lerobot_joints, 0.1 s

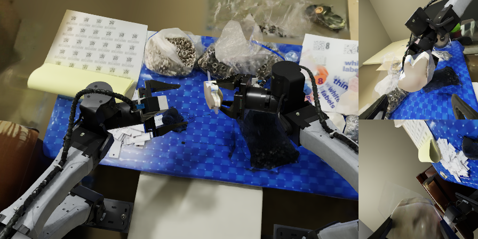R joints 30 95 60 8 -47 105, 327 19 219, 17 94 -30, -61 -14 -78, 54. L joints -15 59 32 18 53 25, 258 101 270, 36 -93 -10, -90 -32 -31, 85. Camera -15 56 900, 35 6 -93, 14 -99 -1
{"right_j1.pos": 30.2, "right_j2.pos": 94.7, "right_j3.pos": 60.1, "right_j4.pos": 8.5, "right_j5.pos": -47.1, "right_j6.pos": 105.3, "right_grip.pos": 58, "left_j1.pos": -14.8, "left_j2.pos": 59.2, "left_j3.pos": 32.4, "left_j4.pos": 17.5, "left_j5.pos": 53.3, "left_j6.pos": 25.4, "left_grip.pos": 91}

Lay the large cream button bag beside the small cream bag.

{"right_j1.pos": 30.8, "right_j2.pos": 94.4, "right_j3.pos": 60.4, "right_j4.pos": 11.9, "right_j5.pos": -48.3, "right_j6.pos": 106.6, "right_grip.pos": 15, "left_j1.pos": -19.0, "left_j2.pos": 62.3, "left_j3.pos": 33.6, "left_j4.pos": 22.8, "left_j5.pos": 48.5, "left_j6.pos": 24.0, "left_grip.pos": 91}
